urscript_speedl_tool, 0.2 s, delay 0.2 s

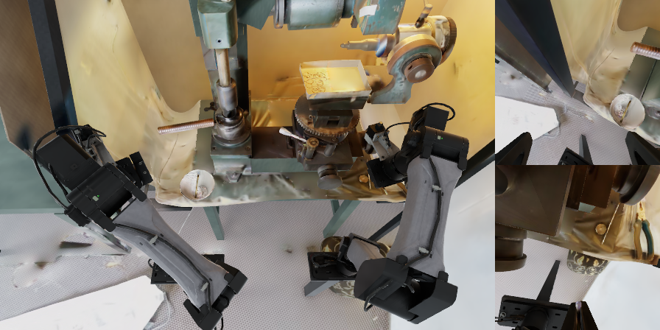R 322 607 340, 0 95 32, 96 -9 25, 4. L -301 503 288, -34 73 60, 87 0 49, 92. Camera 823, -2 85 53, 100 2 0

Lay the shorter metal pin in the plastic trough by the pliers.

speedl(in_tool([0.016, 0.084, 0.049, 0.03, -0.11, 0.17]), a=5) # right
rq_move(255) # right
speedl(in_tool([-0.001, -0.004, -0.001, 0.00, 0.00, 0.00]), a=5) # left
rq_move(0) # left
